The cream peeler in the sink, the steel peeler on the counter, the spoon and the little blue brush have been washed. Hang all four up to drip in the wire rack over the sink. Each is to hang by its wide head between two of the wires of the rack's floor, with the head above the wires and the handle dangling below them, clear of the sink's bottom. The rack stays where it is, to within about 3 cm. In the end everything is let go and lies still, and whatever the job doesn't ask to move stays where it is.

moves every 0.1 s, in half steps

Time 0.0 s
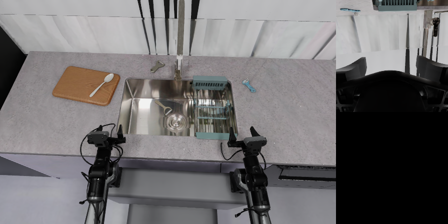C561 R581703346487507599401496487085 L434711352500525597400504499086

R499490520484500499500 L501488512494500500500
R496480540468498500500 L501478526486500501500
R495460554460498498500 L500460540482500501500
R495430562464498498500 L501428552484500501500
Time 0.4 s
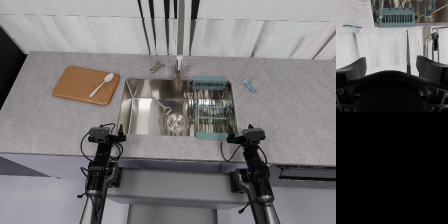C561 R581705351487528595401495488085 L433713355500538592400503499086

R493426568464498498500 L501410560486500499500
R494432572464498500500 L501410566482500499500
R484434577472500507500 L501420562482500499500
R476438579483500513500 L503430558484500497500
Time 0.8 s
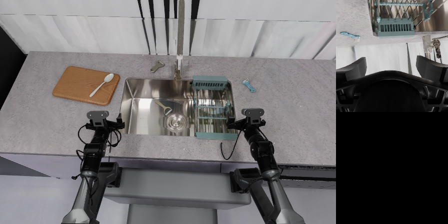C561 R579699362485549586401489489085 L433703363499549587400501498086

R475442571491502516500 L504438548490500496500
R471450557489502521500 L507438558494502498500
R462456544483504529500 L511434570
R469462528489504525500 L511444556
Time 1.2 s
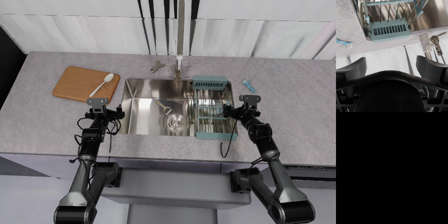C561 R574696371480557580403477493085 L434697372500555583400502499086

R467464518487504529500 L517452563502506498500
R463468514483504531500 L524456573500510500500
R469464512489502525500 L521458561504510500500
R464466510487502529500 L527460565504512500500
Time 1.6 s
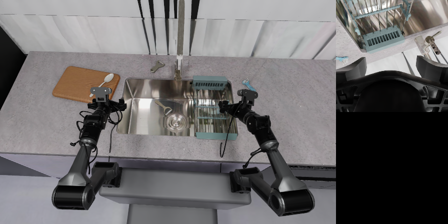C561 R569697373474563574407463499085 L436697381502561579400500503086

R458466508483504531500 L534464574504514500500
R464466508489502527500 L529460563506512500500
R460466506485504529500 L533462566506514500500
R454468506484502533500 L538466572504514500500
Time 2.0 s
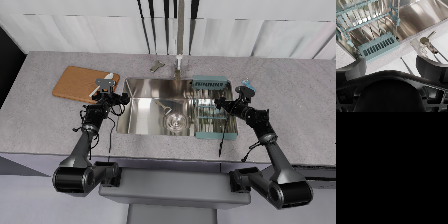C561 R564697374467566567414450507085 L439699390507565576400499510086

R464466504487502527500 L533464558506512498500
R458466502485500529500 L535466562506512498500
R454466502482502533500 L539466570506514498500
R462466502487500527500 L535462558508512498500
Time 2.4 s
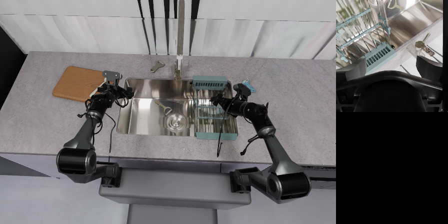C561 R558698375459569560422440516085 L444701400511568572401497517086

R458466500485502529500 L537464560506514498493
R454466498482502533500 L541466566504514498493
R462464498485500527500 L537460552506512498500
R456464496483498531500 L541466554504514498500
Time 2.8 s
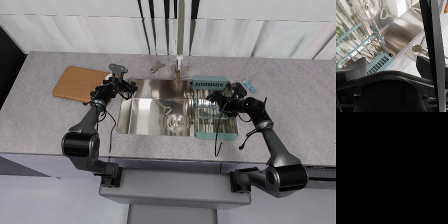C561 R553699376452570554431432526085 L448704409514571569403496524079

R450464494480500535500 L545468560502516498500
R458464494485498531500 L538462548504512496500
R454462492484498533500 L540464550504514496493
R449460490482498537500 L545466556504516496492
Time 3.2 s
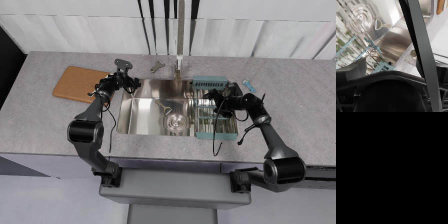C561 R548700376445568548442427537085 L452708418517574565405496530074

R457460490485498531500 L540458544506514496500
R453458488484498535500 L544460546506516496500
R445454487480496539500 L549460554504516494500
R453454486486494533500 L542452542506514494500
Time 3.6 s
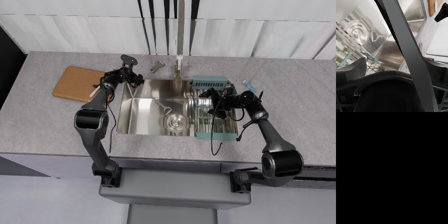C561 R543701377437565542455425548085 L456713427521577561408496538072

R449450484482494535500 L544454546506516494493
R443448483480494541500 L549454552506518494493
R451448482486492535500 L542446542508516494500
R445446481484492539500 L546448544508516494500
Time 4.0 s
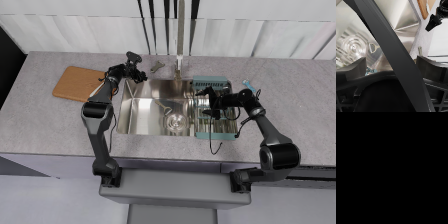C561 R538701378430561538466426558085 L459719435525579556411496545065

R439444479480492543500 L552448550508520492500
R429440475472492549500 L559450561508522492500
R427436474472490551500 L561450559508524492500
R439434473482488543500 L550436538508518492500
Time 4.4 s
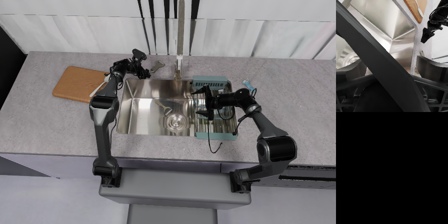C561 R532703379423554533482432571085 L464726445529581551416497553065

R443430473486488541500 L548430530510518492500
R445430471488486541500 L545422528511516489500
R446428469486486541500 L545420528511516489500
R454428468492484536500 L543414516511514489500
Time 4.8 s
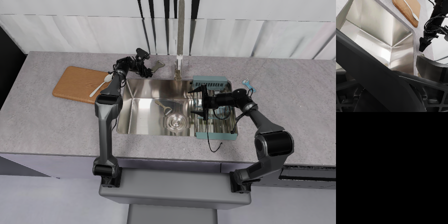C561 R527703380418549530491437577085 L467731451532582548419498559065

R456428466492484534500 L541410510511512489500
R458428466494484532500 L538406508513512489500
R460426466496484532500 L538402508513512489500
R462424466496484532500 L538402506513512487500
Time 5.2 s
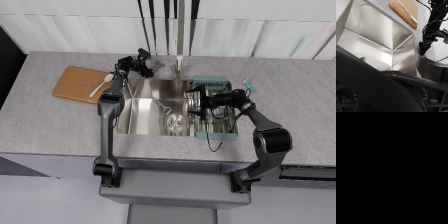C561 R525703380416546529497442581085 L469734454534582546422498562065

R462422464498484534500 L538400504513510487500
R462424464498482534500 L536402504511510489500
R462424462498482534500 L536406502511510489500
R466424462499482530500 L534406498511510489500
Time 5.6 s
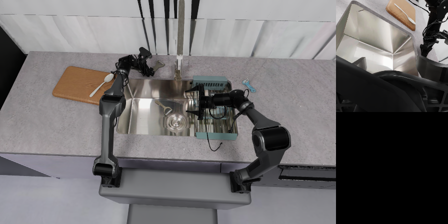C561 R522703380414543529501446584085 L470734456536581546423498564065

R470422461503480528500 L530406493510508490500
R474422461505480526500 L530406491510508490500
R476422461505480526500 L528406491510506490500
R476422461507480526500 L527406489510506490500
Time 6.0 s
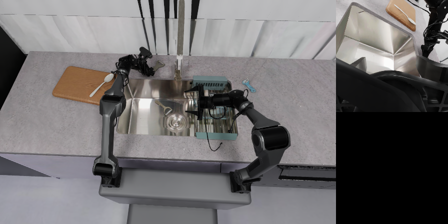C561 R522703380414542528502447585085 L471734456536581545424498565065

R476420461507480524500 L527406489510506490500
R478428463507482522500 L524410493510506492500
R482440467507484518500 L518418497512504493500
R487460471505484512500 L510436502510500496500
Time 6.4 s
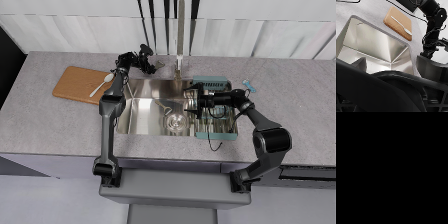C561 R520696378410535526503445583085 L474726455540579546426499567065

R491478476502488508500 L502466502506498498500
R493488484500492504500 L500490502
R498496490
R498500496 L498504502
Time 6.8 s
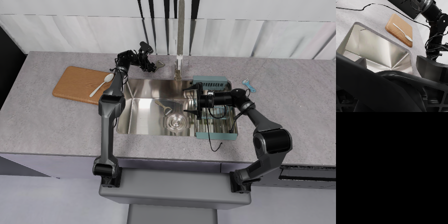C561 R519694376408532523501444583085 L474723455541578548425498566065

L498504502
L498504500
L498504500
L500504500
hold
L498504500
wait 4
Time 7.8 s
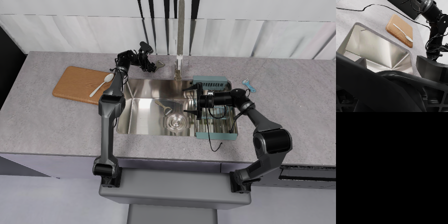C561 R519694376408532522501444583085 L474723455541578548425499566065

hold
hold
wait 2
L504522508
L509544516
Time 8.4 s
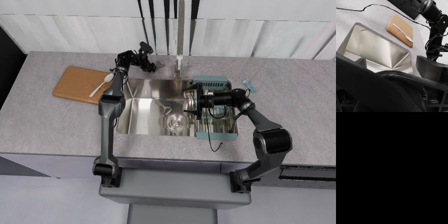C561 R519694376408532522501444583085 L474724456540578548425498566065

L513556517
L515560515
L515542513502504500493
L515526511504502500493
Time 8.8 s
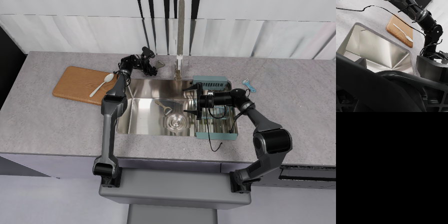C561 R519694376408532522501444583085 L475734457539579547425498566061

L513514511504502498493
L510512510
L510514506
L508516504
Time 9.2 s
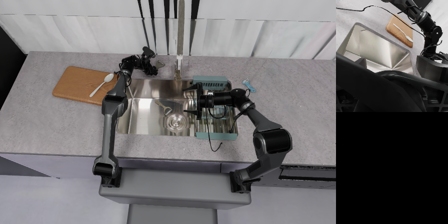C561 R519694376408532522501444583085 L476734459540578549425497566056

L506516502
L506514500
L506516498
L506516498
L506514498
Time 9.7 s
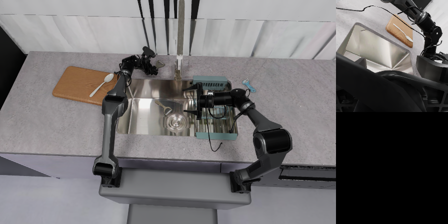C561 R519694376408532522501444583085 L477734459541577549425498566056

L504514498
L504514496496502500460
L502512496496502500460
L498512494496502502460
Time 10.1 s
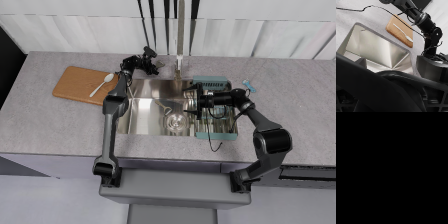C561 R519694376408532522501444583085 L478734459542576549425498566032

L492512494496500502469
L494512494496500502469
L494512494496500502469
L489484489
L483458483
L482434469498504502490
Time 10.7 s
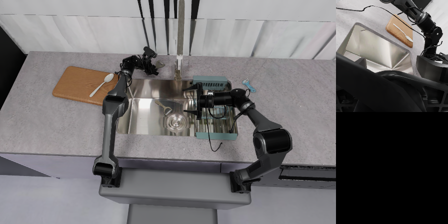C561 R519694376408532522501444583085 L478734458541578547426499567032

L486412461502506504490
L488392463506508502490
L498382456516512501490
L505386446520518503490
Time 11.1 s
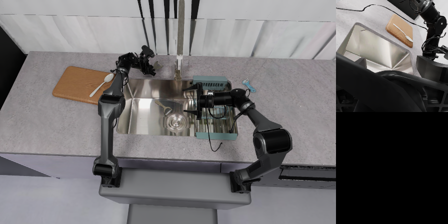C561 R519694376408532522501444583085 L475726449541581543430498572032

L513396435522522503490
L514416461520514499490
L520424459522516499490
L526428449522518499490
